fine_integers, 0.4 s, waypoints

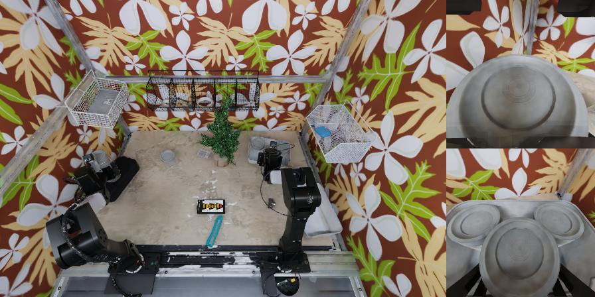R 509 -317 67, 85 -22 -48, -24 -97 1, 77. L 377 507 172, 87 36 -33, 38 -92 1, 91. Camera -119 -57 906, 63 0 -78, -1 -100 0
50941,-31693,6676,25777,-3072,15234,7744,37662,50665,17196,-23524,-4740,-16665,9062

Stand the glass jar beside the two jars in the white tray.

50126,-31312,5447,26116,-2869,14910,6044,37662,50665,17196,-23503,-4738,-16683,9080
